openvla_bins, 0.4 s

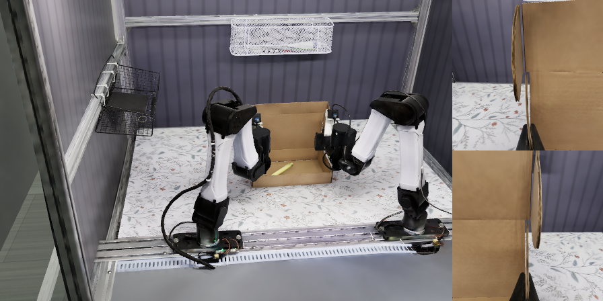R 346 -73 1580, -4 -51 86, 100 -3 3, 1. L 85 -60 1561, -14 -52 84, 99 -8 12, 1. Camera 889, 0 -87 -50

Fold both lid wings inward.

128 128 128 129 127 129 61 128 129 127 130 128 126 59
